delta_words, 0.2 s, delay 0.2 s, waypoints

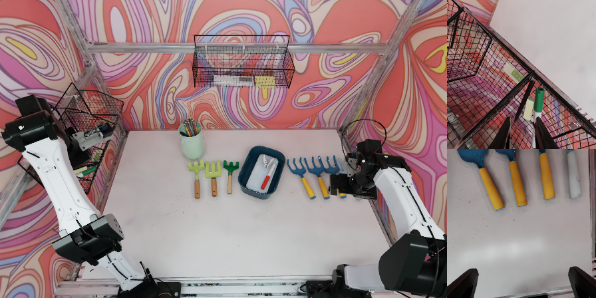R 419 723 404, 4 97 22, 99 0 -17, 96. L -415 544 431, -14 88 46, 53 46 -71, 26. Camera 899, 0 77 64, 100 0 0

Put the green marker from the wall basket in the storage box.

R right 0 tipaway 0 open 1 L left 3 down 38 away 5 tipnear 5 tipright 3 close 1
